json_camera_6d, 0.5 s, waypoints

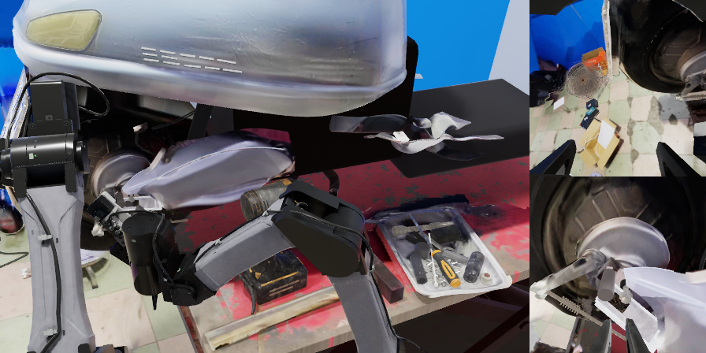R -235 70 1063, -30 -50 81, 73 -67 -14, 15. L -347 -3 864, -54 7 84, 83 21 51, 79. Camera 884, 0 -83 -56
{"right": {"position": [-0.235, 0.070, 1.063], "rotation": [-0.610, -0.554, -0.567, 0.734, -0.665, -0.140], "gripper": 0.015}, "left": {"position": [-0.347, -0.003, 0.864], "rotation": [0.138, -0.975, 0.171, 0.833, 0.208, 0.512], "gripper": 0.079}}

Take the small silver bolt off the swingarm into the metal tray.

{"right": {"position": [-0.239, 0.056, 1.060], "rotation": [-0.556, -0.571, -0.605, 0.772, -0.623, -0.122], "gripper": 0.014}, "left": {"position": [-0.347, -0.004, 0.864], "rotation": [0.138, -0.976, 0.171, 0.833, 0.208, 0.512], "gripper": 0.079}}
